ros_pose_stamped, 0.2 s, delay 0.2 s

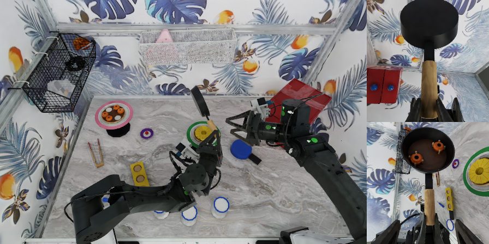R 310 -106 317, 40 87 -29, 11 -36 -92, 73. L 295 -56 291, 92 -33 19, -10 26 96, 20. Camera -116 58 874, 62 -1 -78, -1 -100 1
right_pose: {position: {x: 0.3097, y: -0.1060, z: 0.3169}, orientation: {x: -0.801, y: 0.068, z: -0.200, w: 0.560}}
right_gripper: {position: 0.0730}
left_pose: {position: {x: 0.2947, y: -0.0562, z: 0.2911}, orientation: {x: 0.479, y: 0.421, z: 0.372, w: 0.674}}
left_gripper: {position: 0.0198}

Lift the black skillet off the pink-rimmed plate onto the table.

right_pose: {position: {x: 0.3105, y: -0.1062, z: 0.3247}, orientation: {x: -0.796, y: 0.060, z: -0.220, w: 0.560}}
right_gripper: {position: 0.0737}
left_pose: {position: {x: 0.2868, y: -0.0603, z: 0.3072}, orientation: {x: 0.429, y: 0.433, z: 0.362, w: 0.705}}
left_gripper: {position: 0.0000}
